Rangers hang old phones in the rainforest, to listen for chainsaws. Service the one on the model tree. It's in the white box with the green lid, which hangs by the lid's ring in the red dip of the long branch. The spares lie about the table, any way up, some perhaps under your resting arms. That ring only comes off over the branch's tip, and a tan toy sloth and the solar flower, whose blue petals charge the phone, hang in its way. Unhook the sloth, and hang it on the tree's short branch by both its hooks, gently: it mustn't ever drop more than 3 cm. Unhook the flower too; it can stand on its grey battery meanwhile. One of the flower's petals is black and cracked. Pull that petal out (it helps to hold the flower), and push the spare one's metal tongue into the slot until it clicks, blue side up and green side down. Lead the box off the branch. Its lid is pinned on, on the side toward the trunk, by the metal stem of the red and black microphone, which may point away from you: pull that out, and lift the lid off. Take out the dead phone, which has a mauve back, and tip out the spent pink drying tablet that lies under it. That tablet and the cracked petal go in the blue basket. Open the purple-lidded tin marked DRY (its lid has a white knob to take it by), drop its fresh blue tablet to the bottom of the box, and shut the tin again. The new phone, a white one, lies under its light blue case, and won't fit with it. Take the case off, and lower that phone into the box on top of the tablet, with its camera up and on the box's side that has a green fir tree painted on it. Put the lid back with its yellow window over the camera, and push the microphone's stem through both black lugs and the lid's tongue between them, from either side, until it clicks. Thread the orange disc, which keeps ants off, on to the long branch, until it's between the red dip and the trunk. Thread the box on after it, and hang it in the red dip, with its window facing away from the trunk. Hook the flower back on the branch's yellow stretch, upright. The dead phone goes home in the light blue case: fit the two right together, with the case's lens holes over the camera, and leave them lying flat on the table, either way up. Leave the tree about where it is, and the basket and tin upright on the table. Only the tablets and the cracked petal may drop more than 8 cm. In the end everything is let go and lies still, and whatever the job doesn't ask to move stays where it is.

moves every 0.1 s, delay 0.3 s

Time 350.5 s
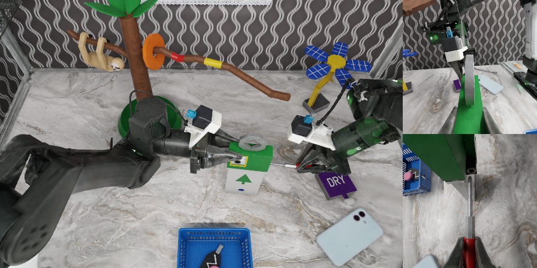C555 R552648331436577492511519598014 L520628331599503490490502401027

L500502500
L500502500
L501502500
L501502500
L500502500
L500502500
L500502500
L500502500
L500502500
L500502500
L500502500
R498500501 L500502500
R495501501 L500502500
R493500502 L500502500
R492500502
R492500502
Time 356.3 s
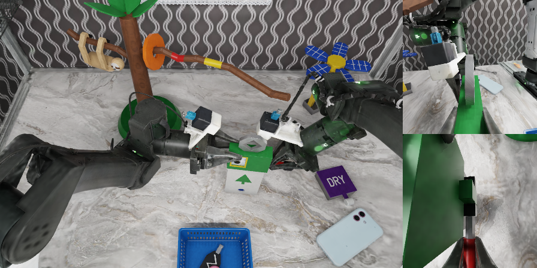C555 R537648333437577493513519597014 L520628331599502489489502401027

R496500500500499502516
R496500500500499502514
hold
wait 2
R505493502
R511486502
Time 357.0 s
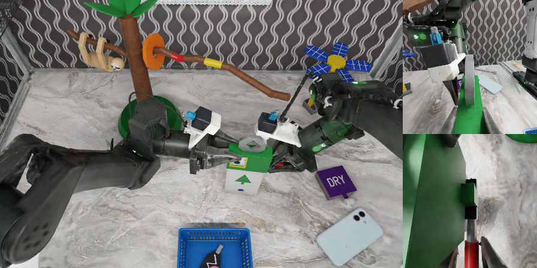C555 R536648333437577492511519597029 L520628331599502489489502401027

R522481502
R533478502
R544481500
R556489496499502496500
R551497493498501494500
R549501491498500493500
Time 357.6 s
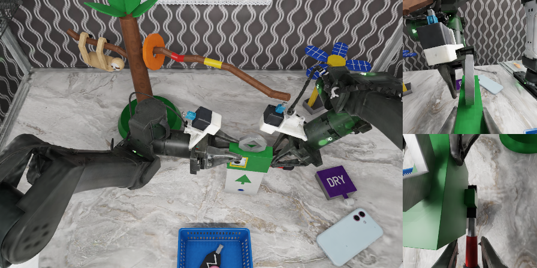C555 R538642334433573492509519598029 L520628331599502489489502401027

R547503489497499493500
R546504490497499493500 L500489500
R544504491497500492500 L500479500
R534506489496499492500 L500478499
R526508488496499492500 L500471499
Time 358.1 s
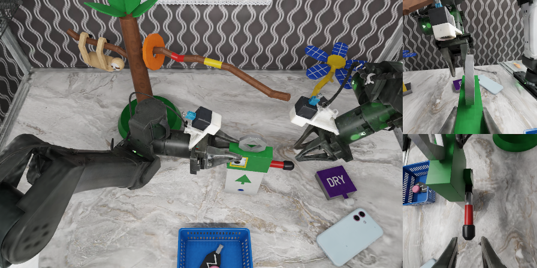C555 R551637334431572494510517598029 L520628331599502489489502401027

R523509489495499492500 L499465497
R522510491495500491500 L499461497503501498490
R522510492495501491500 L498458496504502497490
R523510492496501491500 L498459497506502496490
R521510492496501491500 L498456496507502494490
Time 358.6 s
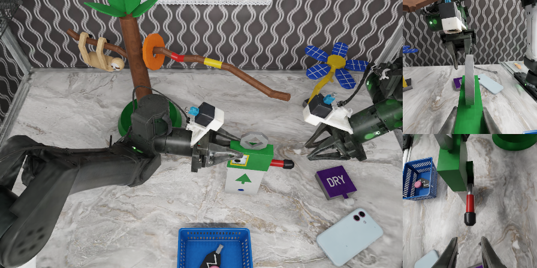C555 R555636334430571494508516598029 L520628332599506491491497400027

R516509493497500492500 L498453495508503494490
R509508494498499493500 L497450495508503493490
R505506495498498495500 L497448495508503493490
R503504497499499497500 L497445494509503492490
R501502498 L497445493510503492490
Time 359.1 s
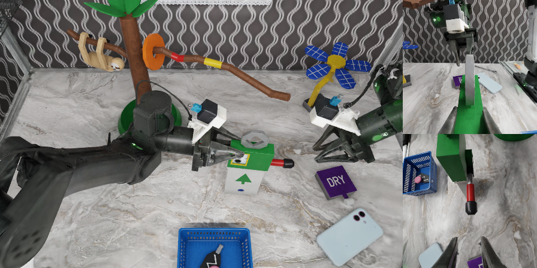C555 R559637333433574494511519598029 L521628332599508492492493401027

L497445493511503491490
L498446494512504491490
L498446494512504491490
L498446494512504490490
L498446493512504490490
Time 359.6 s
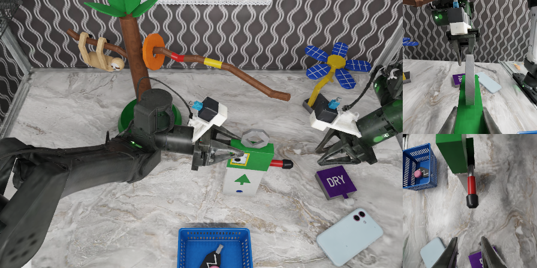C555 R561638332436576492511519598029 L520627332599510492493491401027

L498447493513504490490
L498448493514504490490
L499453495514503490490
L500466497512502492490
L500483499509501495490
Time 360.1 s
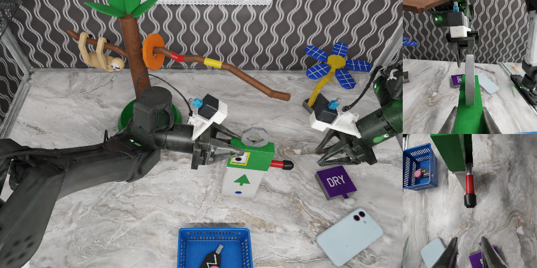C555 R561638332436576492511520597029 L520624332599509491492489401027

L501497502505500498490
L501503503
L501503503
L501503504
L501504503
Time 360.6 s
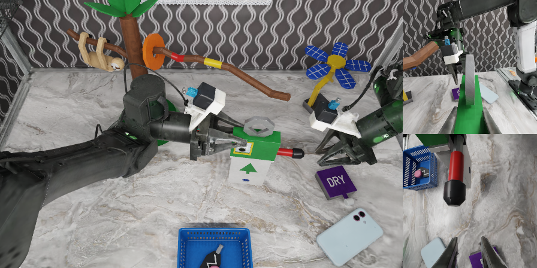C555 R561638332436576492511520597029 L520613330599503488488500401027

L501505503
L501505503
L500505503
L501505503
L501505502
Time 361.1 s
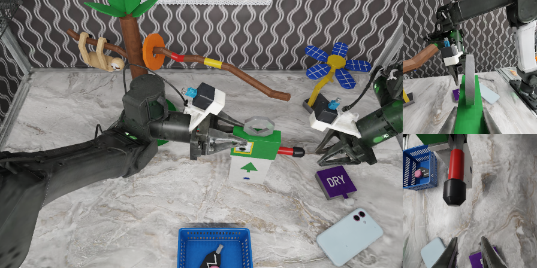C555 R561638332436576492511519598029 L520613330599503488488502401027

L501504502
L500504501
L500503501
hold
hold
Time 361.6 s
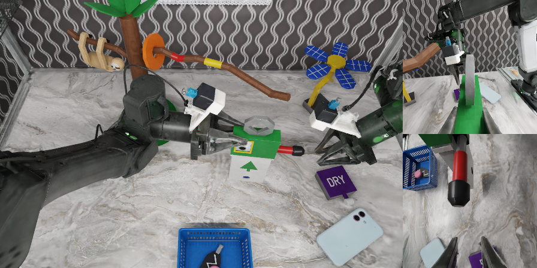C555 R561638332436576492511519598029 L520613330599503489489502401027

hold
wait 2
R506498506503507502533
R511496513506514504533
R516494519510520505518
R519489525513523506500
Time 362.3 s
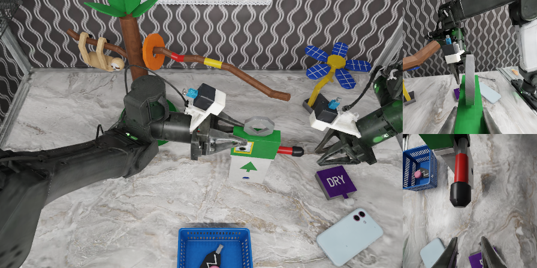C555 R560638332435576492511519598036 L520614330599503489489502401027

R518486528515523506500
R518486530515523506500
R518487531515524507500
R519487532515524507500
R520486533515523506500 L513498492500493498490
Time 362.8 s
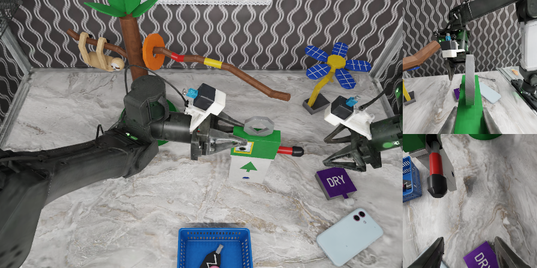C555 R566638337431571514533512594061 L520614330599503489489502401027

R520484534515522506500 L525495485500486497490
R517484530514518504500 L527495484500485496490
R517483528514518504500 L529490479500482495490
R519482529515519504500 L527479483502478493490
R518482526514517503500 L519472489504478492490
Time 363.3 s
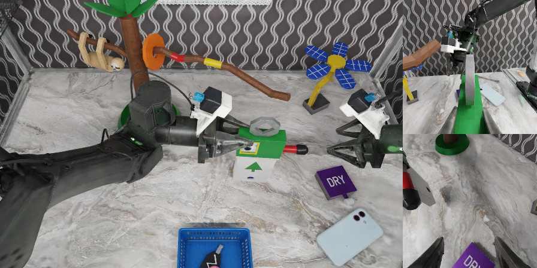C555 R571637343434563540557507582061 L525616329600503495495501400027

R521480529515519503500 L516466497506474490490
R523478532517521503500 L515464501506472489490
R526478534518524503500 L509464512506469488490
R530476536519526502500 L502463520506468488490
R533473538520527502500 L494462531506467487490
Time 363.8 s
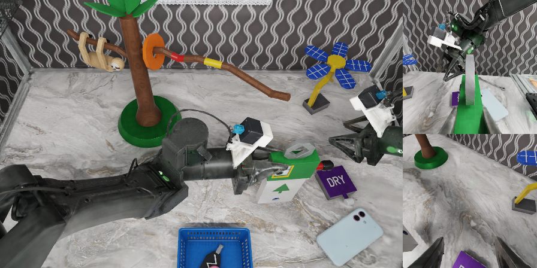C555 R575637349440555558572505569061 L539618320599505514514499401027

R532471537520527501500 L490461536507468486490
R528470532518523499500 L489460534507474486490
R526468530518521499500 L491460530507478486490
R525468527518520498500 L492462524507482487490
R522471525517518498500 L493465519507485488490
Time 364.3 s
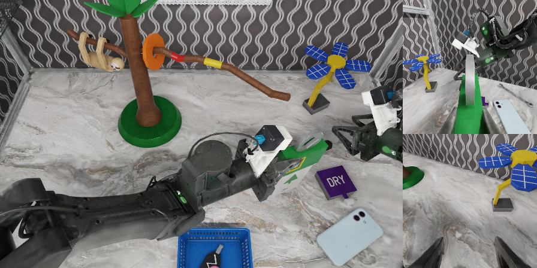C555 R581637356454545577587506549061 L543617325590504544544501410027

R519473522515516498500 L495466513507488488490
R518473521515515498500 L496467508507492488490
R518476520514514498500 L497467504507495489490
R517479519513514499500 L497467502507497489490
R517480519513514499500 L497466500507498489490
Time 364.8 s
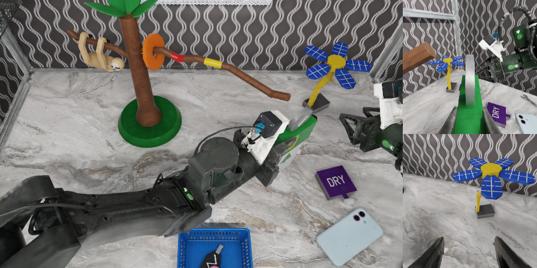C555 R587634361468537587594505533061 L541615334579501561561502421027

R514482516511512498500 L498467500507499489490
R512482513510509498500 L498467500507499489490
R511481511510507497500 L498468499507499489490
R510482510509506497500 L498472499506499491490
R509483510509505496500 L498479499504500493490
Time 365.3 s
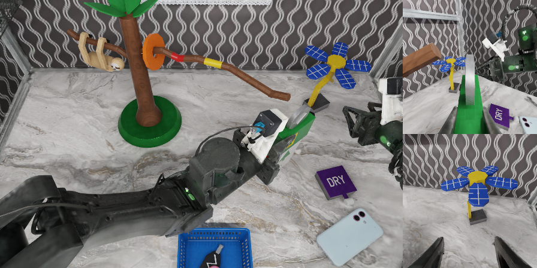C555 R589632364477532592597505523061 L540615334578500563563502422027

R509484509508505496500 L498486499503500495490
R507485508508504497500 L498492499501500497490
R505486507507503497500 L499496499
R503488505506501498500
R501492503504500499500
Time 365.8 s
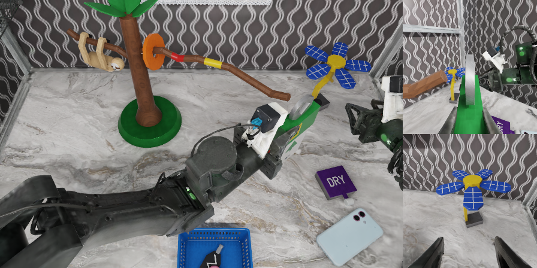C555 R591631365481529594598504519061 L540608335577490563564501423027

R501495502
R500497501
hold
hold
L497500501500499501490
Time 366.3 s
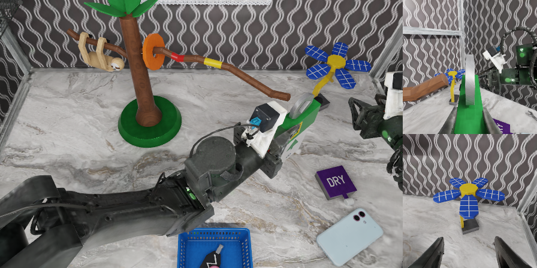C555 R592628367483524595598501517061 L540607335577489563564500423027

L494500503500498501490
L494499503
L492499504501497501490
L490499505501496501490
L490499504501496501490
L492499502
L493499501
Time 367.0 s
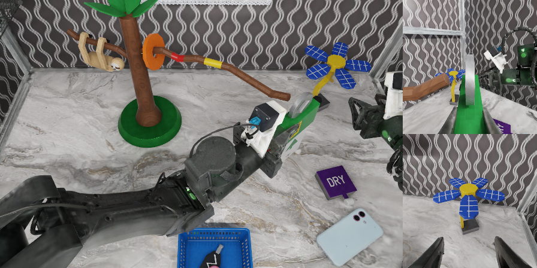C555 R592628367483524595598501517061 L540607335576489564565500424027

L493499500
L494499500
L494499499
L495500499
L496501500
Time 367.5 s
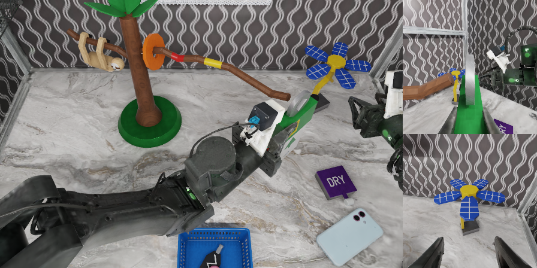C555 R592628367482524596598501518061 L539607336574489566566500425027

L498503501
L499503501
L499502501
L499501502
L499501502
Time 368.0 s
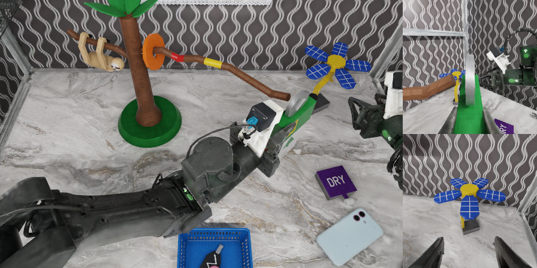C555 R592628367482524595598501518061 L538607335574489566566501425027

hold
hold
hold
hold
hold
L498501503499498500490
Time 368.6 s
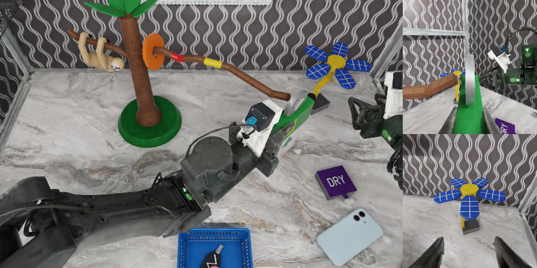C555 R592628367482524595598501518061 L538607336574489566567501426027

L495501506499496500490
L492501509499494500490
L490501511499492500490
L492501508499494500490
L493502507499494501490
L493504507499494501490
L494504506499494501490
L493506507498494502490
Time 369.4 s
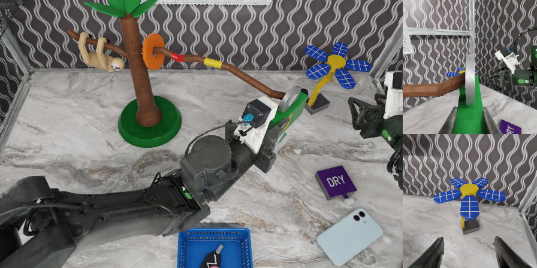C555 R592628367482524595598501518061 L535607338570489571571501430027

L493507507498494502490
L494508506498494502490
L495507505498495502490
L497507503498497502490
L499506502498498502490
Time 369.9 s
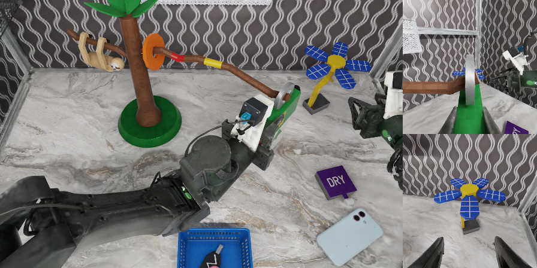C555 R592628367482524595598501518061 L533607340565490575576500435027

L500506501498499503490
L501506501498500503490
L501506500498500503490
L501506500498500502490
L501505500
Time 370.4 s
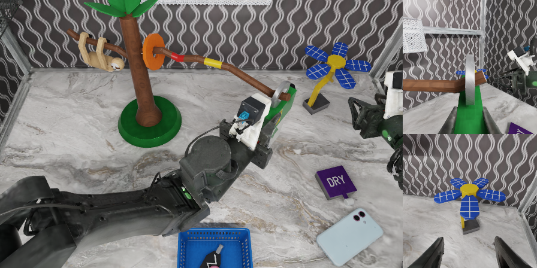C555 R592628367482524595598501518061 L532608341563490577578500437027

L501503500
hold
hold
hold
hold
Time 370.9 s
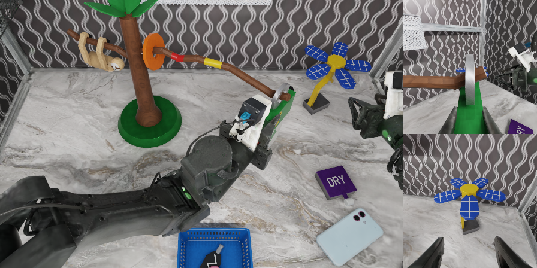C555 R592628367482524595598501518061 L532609341563493577578501437027

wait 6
L497501503500498500490
L493503507499495501490
L491505509498493501490
L489507510498492502490
L488506511498493502490
L487505512498493502490
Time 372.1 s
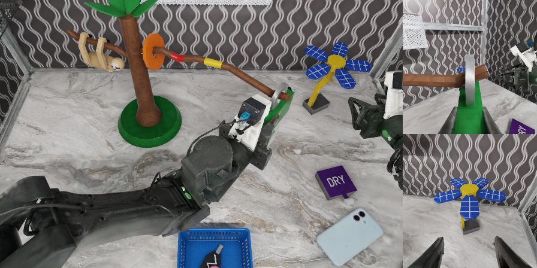C555 R592628367482524595598501518061 L531609342561493579579501439027

L486504514499493501490
L484503516499493501490
L483502516499493501490
L483501516500494500490
L484501516500494500490
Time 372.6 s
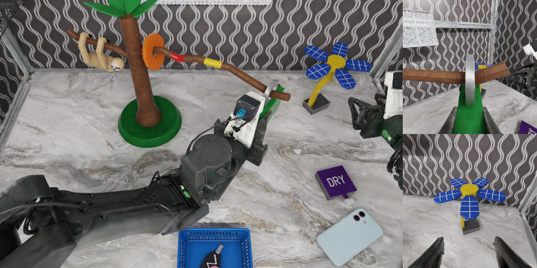C555 R592628367482524595598501518061 L528610345555495583583501445027

L484501516500495500490
L484500515500495500490
L484500515500496500490
L485500515500497500490
L485500515
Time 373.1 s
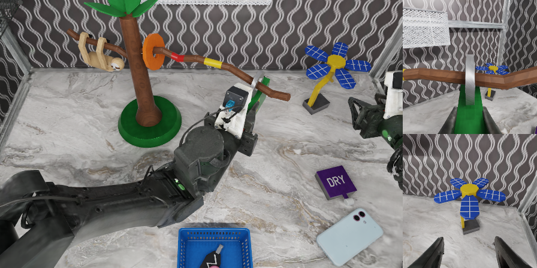C555 R592628367482524595598501518061 L522610350549495587587501451027

L486500515500498500490
L487500514
L488500513
L489500513
L488500512500501500490
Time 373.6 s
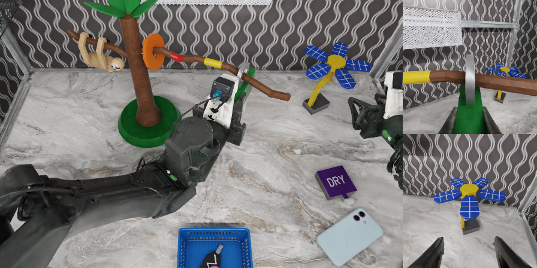C555 R592628367482524595598501518061 L516610356544495590590501456027

L487500511
L486500508
L485500506500501501490
L483500505
L482500504
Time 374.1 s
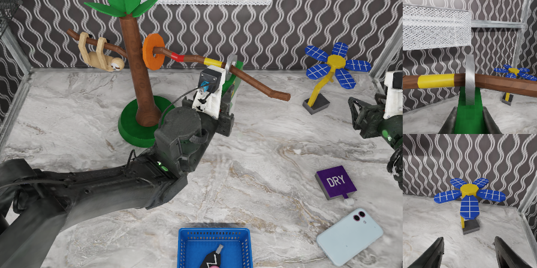C555 R592628367482524595598501518061 L511610361542494590591501458027

L482501504499501500490
L482501504
L483501504499501500490
L483502504
L484502504499501501490
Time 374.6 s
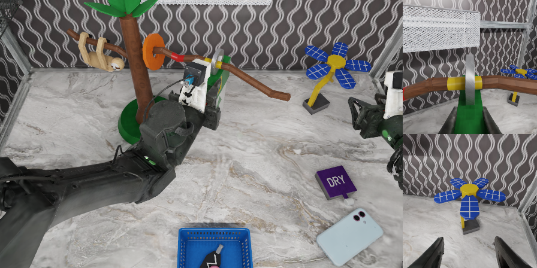C555 R592628367482524595598501518061 L504609364541494591591501459027

L484502504
L485503503
L486503503499500501490
L486504503
L487506503498500501490
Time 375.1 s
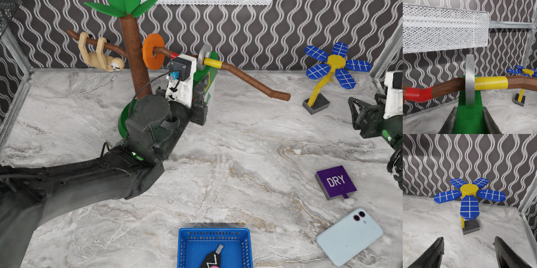C555 R592628367482524595598501518061 L498609366540495591592501460027

L486508503497499501490
L485508503496499501490
L485509503496499501490
L485510503496499502490
L485510503496499502490
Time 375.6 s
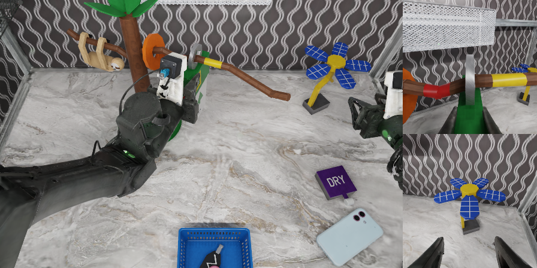C555 R592628367482524595598501518061 L493610368539496592592502461027

L485510503496499502490
L489509502497500501490
L491509501497500501490
L492509501497500501490
L491509501497500501490
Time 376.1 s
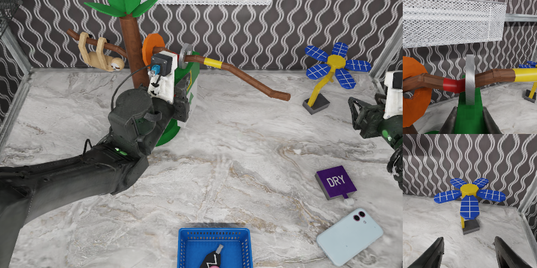C555 R592628367482524595598501518061 L488612370536499593593502464027

L492510500496500501490
L493510499496500501490
L495510499496500501490
L497510498496501501490
L497510498496501501490
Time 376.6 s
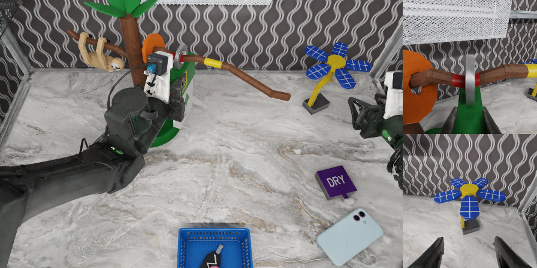C555 R592628367482524595598501518061 L486613371536501593593502464027

L497509498497501501490
L497507499
L497507499
L497506499
L497507499
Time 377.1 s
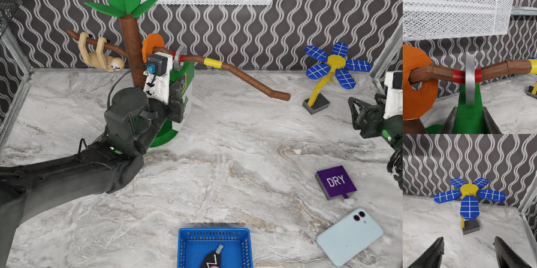C555 R592628367482524595598501518061 L485614370536503593593501464027

L497506499
L498505499
L500504500
L500503500
L500503500
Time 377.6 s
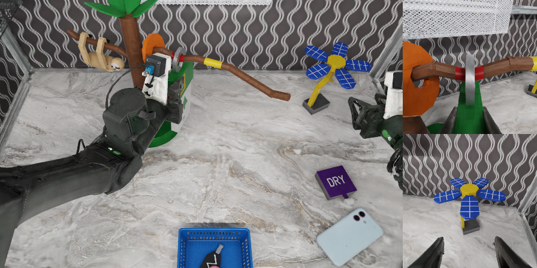C555 R592628367482524595598501518061 L485615370536504593593501464027

L501503500
L500503500
L500503500
L500503500
L501503500
L500503500
L500503500
L500503500
R497504514 L500503500
R494507528 L500503500
R495508527 L500503500
R495511528 L500503500
R497510525 L500503500
R497507525 L500503500
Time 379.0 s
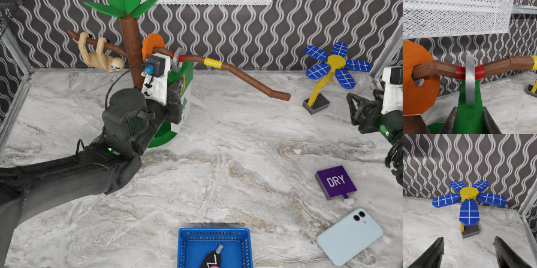C555 R591628371482524595598500519061 L485615370536504593593501464027

R496508523 L501503500
R497508519 L500502500
R497508518 L500502500
R498507515 L500502500
R498507512 L500502500
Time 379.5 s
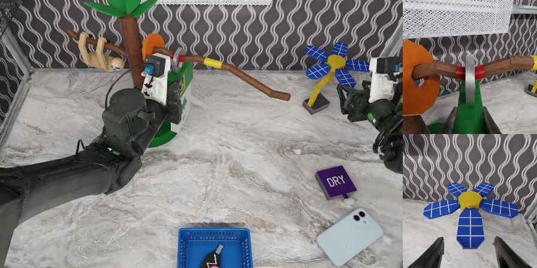C555 R589631380482524595598501519061 L485615370536504593593501464027

R498507511 L500502500
R498507511 L500502500
R497508512 L500502500
R497508512 L500502500
R498507509 L500502500
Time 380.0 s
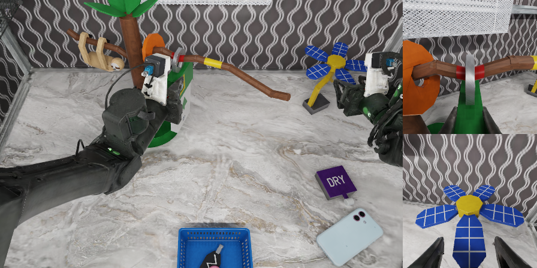C555 R588631385482524595598500518061 L485615370536504593593501464027

R499507506 L500502500
R499506503 L500502500
R499506503 L500502500
R499506503 L501502500
R499506503 L500502500
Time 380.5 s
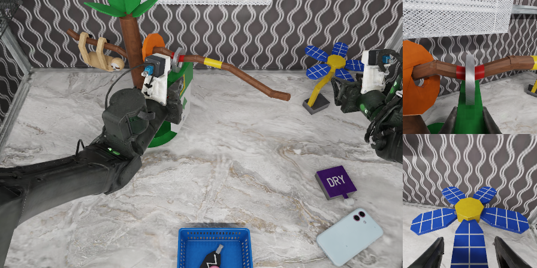C555 R588632387482524595598500518061 L485615370536504593593501464027

R499506503 L500502500
R499503502 L500502500
L500502500
L500502500
L500502500
L500502500
hold
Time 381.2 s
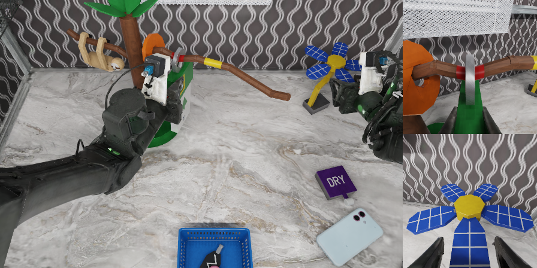C555 R588634388482525595598501518061 L485615370536504593593501464027

hold
R500500500500499500460
R500500500500499500460 L500502500
R499500500500499500460 L500502500
R500501500500499500465 L500502500
R500501500500499500465
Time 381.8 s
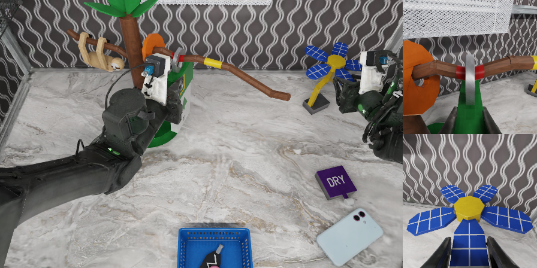C555 R588633388482524595598501518040 L485615370536504593593501464027

R500501500500499500465
R499489500
R499477500
R499466499
R499456498
R499451496503499499490
